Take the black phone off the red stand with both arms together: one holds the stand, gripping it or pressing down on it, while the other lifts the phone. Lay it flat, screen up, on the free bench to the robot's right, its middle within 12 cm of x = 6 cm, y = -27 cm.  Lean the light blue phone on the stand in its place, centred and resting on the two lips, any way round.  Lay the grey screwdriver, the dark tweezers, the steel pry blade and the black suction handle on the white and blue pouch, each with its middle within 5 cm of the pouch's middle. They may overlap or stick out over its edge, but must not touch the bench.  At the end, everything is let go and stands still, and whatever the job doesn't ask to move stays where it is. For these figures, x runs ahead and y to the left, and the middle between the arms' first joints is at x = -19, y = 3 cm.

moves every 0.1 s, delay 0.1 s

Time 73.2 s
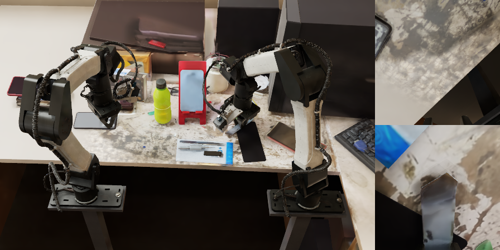C546 R542751487500600501434499575021 L441727465500600500561500421022

R481467478500520501490
R480473476500525501490
R473475472500528501490
R470475470501530501490
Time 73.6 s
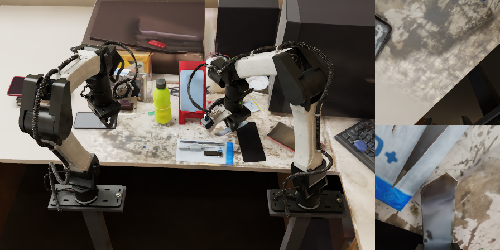C546 R534748480500600500448500585021 L441727465500600500561500421022

R471475471501531501490
R472475473501533502490
R471474474501533502490
R471475475502533502490
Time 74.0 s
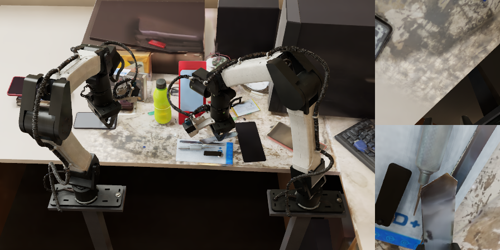C546 R523747469501600500471500596021 L441727465500600500561500421022

R470477475501533502490
R471480474501533501490
R482483483500525500490
R487494487499521499490
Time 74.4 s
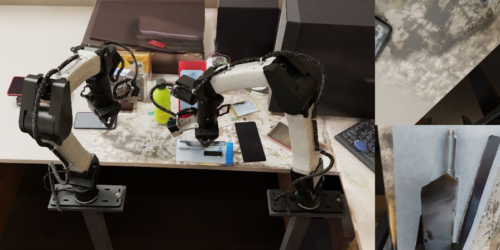C546 R513744461499600502498498600021 L441727465500600500561500421022

R492503490499518499490
R491507490499516499490
R489505491500513500490
R491505496501509501490
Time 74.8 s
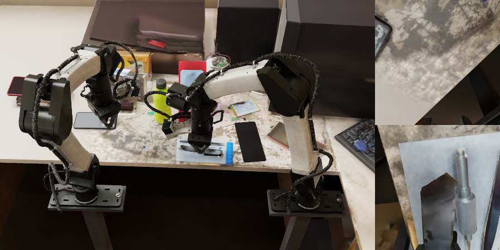C546 R510747457501600500515500599021 L441727465500600500561500421022

R495505500501506501490
R497505502501503502490
R499505501
R498505501
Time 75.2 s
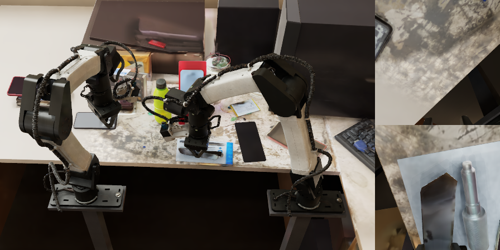C546 R508750456501600500521499598021 L441727465500600500561500421022

R498504502
R498503502
R499500502
R499498501
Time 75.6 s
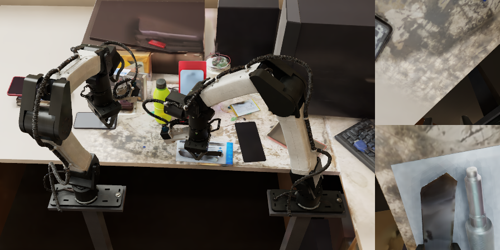C546 R508753456500600501521499598021 L441727465500600500561500421022

R499497501
R500496501
R500496501
R500496501
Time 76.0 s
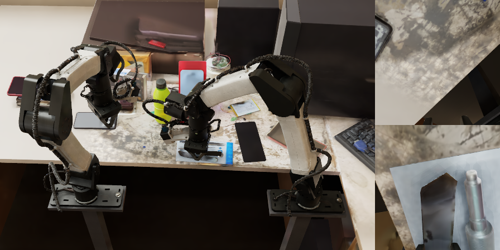C546 R508753456500600501521499598021 L441727465500600500561500421022

R500496501
R500496501
R500496501
R500496501
R500496501
R500496501
R500496501
R500496501
R500497500
R500496500
R500497500
R500497501
R499497501
R498497501
R498497501
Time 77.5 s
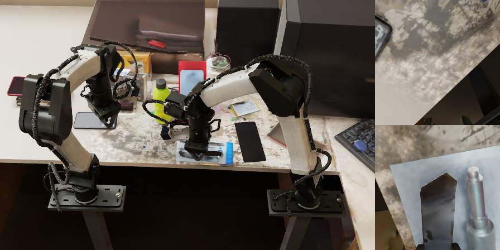C546 R508753456500600501521499598021 L441727465500600500561500421022

R498497501
R499498500
hold
hold
hold
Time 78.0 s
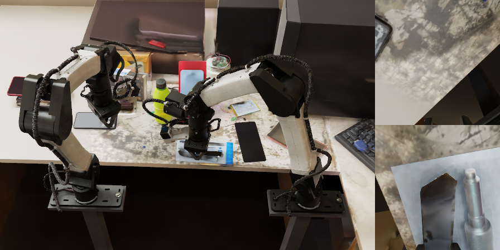C546 R508753456500600501521499598021 L441727465500600500561500421022

hold
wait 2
R500500500500500500514
R500500500500500500507
R500500500500500500505
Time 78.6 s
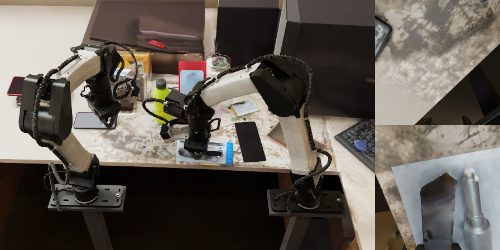C546 R508753456500600501521499598026 L441727465500600500561500421022

hold
hold
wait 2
R500486500
R501472500
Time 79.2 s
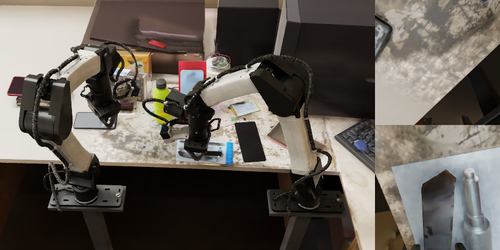C546 R508752456500600501521499598028 L441727465500600500561500421022

R501453500
R502443499
R506440496499500497532
R510442494498500495532
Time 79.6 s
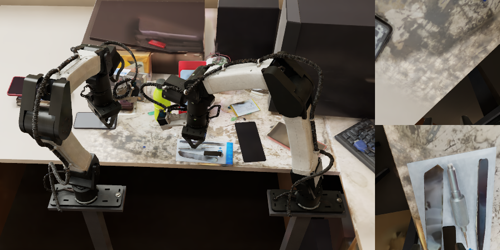C546 R505737458495600503521498598035 L441727465500600500561500421022

R513465492497500494517
R514486492496500494500
R514502492496500493500
R509506495497500495500
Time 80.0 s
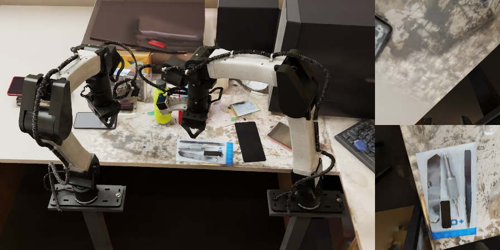C546 R506724457496600503521498598059 L441727465500600500561500421022

R504505497498500497500
R502505499
R502505499
R501505499
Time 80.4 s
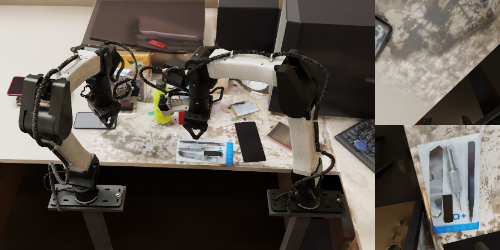C546 R508724456498600502521499598059 L441727465500600500561500421022

R501505499
R501505500
R501505500
R501505500
R500505499
R500505499
R500504500
R501503500
R501502500
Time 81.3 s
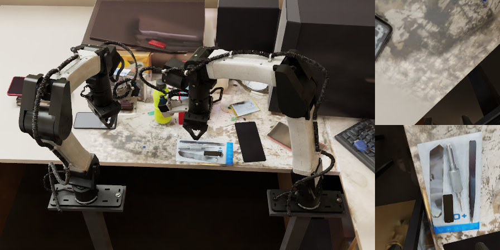C546 R508725456499600501521499598059 L441727465500600500561500421022

hold
hold
hold
hold
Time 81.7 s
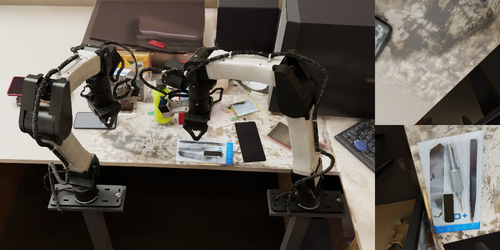C546 R508725456500600501521499598059 L441727465500600500561500421022

hold
hold
hold
hold
